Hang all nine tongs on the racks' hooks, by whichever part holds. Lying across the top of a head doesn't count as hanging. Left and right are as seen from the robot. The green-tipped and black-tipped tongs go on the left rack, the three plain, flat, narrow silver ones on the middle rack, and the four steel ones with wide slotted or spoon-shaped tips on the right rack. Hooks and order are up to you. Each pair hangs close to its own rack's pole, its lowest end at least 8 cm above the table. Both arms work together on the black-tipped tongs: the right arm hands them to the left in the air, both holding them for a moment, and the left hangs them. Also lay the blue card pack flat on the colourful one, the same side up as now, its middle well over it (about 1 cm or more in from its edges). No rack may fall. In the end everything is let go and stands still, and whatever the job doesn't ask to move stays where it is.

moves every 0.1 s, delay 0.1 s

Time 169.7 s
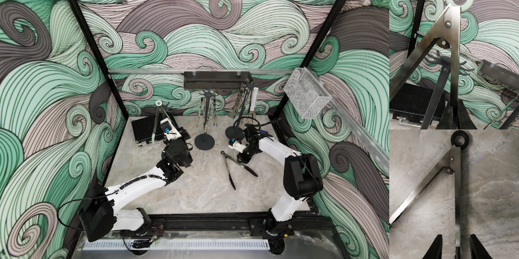C549 R570705368480597513564503577032 L476625370465491593589466530006

L502510515
L502512516
L503519514
L504522512
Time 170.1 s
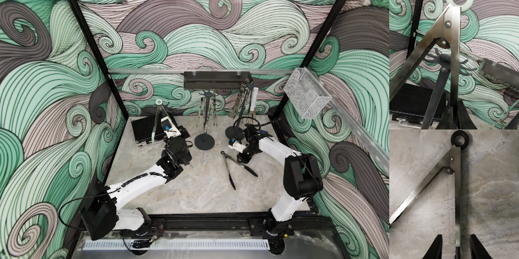C549 R570705368480597513564503577032 L475627373465492593589467530006

L503524510
L502525508
L502524507
L501519505
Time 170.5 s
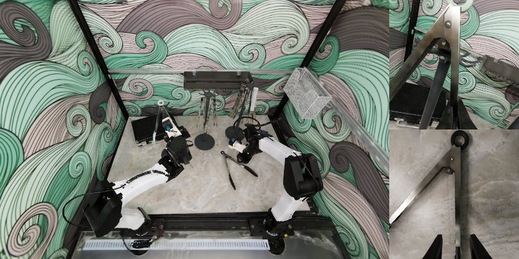C549 R570705368480597513564503577032 L476631376466492594590468530006

L503515504499497500494
L503513505499493500494
L504512506499487500494
L502506506499483500494
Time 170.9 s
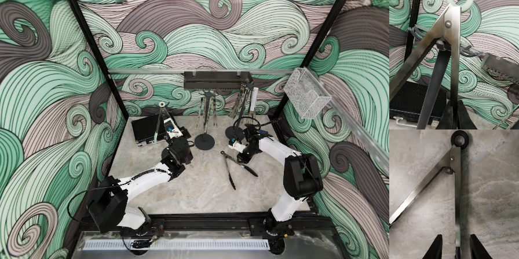C549 R570705368480597513564503577032 L476634378463492593589467532006

L501505504499481500494
L499505500498486500494
L498506498498491501494
L497506497498495501494
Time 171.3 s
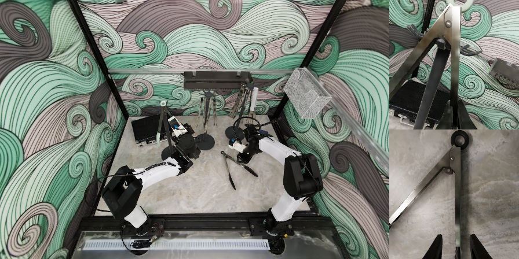C549 R570705368480597513564503577032 L478634380451492587583466544006

L498506498498496501494
L500507499498497501494
L500508499498498501494
L500507499
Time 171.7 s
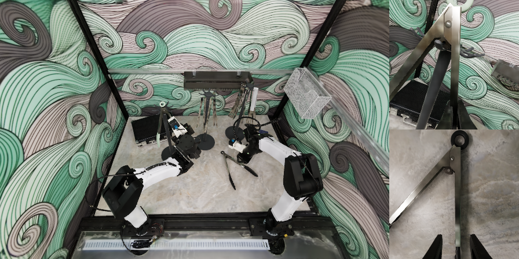C549 R570705368480597513564503577032 L477634380449492585582466546006

L500506500
L500506500
L500505500
L499505500
L500504500
L499504500
L500504500
L500504500
L500504500
L499503500
L499503500
L500503500
L500503500
L500503500
L500503500
L500503500
